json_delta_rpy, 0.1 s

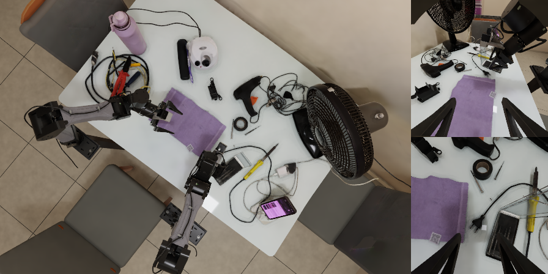R 325 -240 93, 55 -1 -83, 9 -99 7, 64. L 331 -24 167, 23 -92 -32, -97 -25 3, 83. Camera 296 -205 1320, 6 4 -100, 62 -79 0

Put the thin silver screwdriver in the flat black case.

{"right": {"position": {"x": 13.3, "y": 10.0, "z": 8.0}, "rotation": {"roll": 0.0, "pitch": 2.2, "yaw": 3.2}, "grip": 0.60}, "left": {"position": {"x": -0.6, "y": 23.4, "z": 8.2}, "rotation": {"roll": 0.2, "pitch": -0.5, "yaw": 0.8}, "grip": 1.00}}
